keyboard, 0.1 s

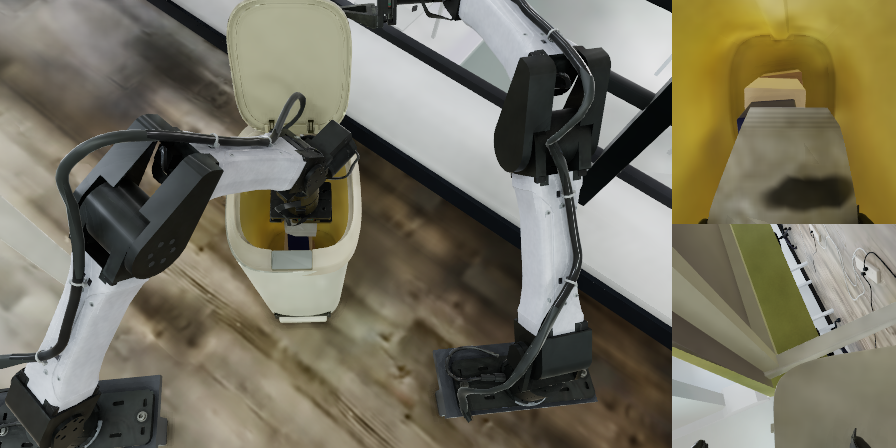R 22 472 630, -99 11 -2, 11 91 -39, 60. L -27 774 405, -1 98 21, 100 1 3, 60. Camera 1088, 4 89 45, 100 -5 0

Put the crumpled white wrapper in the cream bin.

R> x1 L> f3 x15
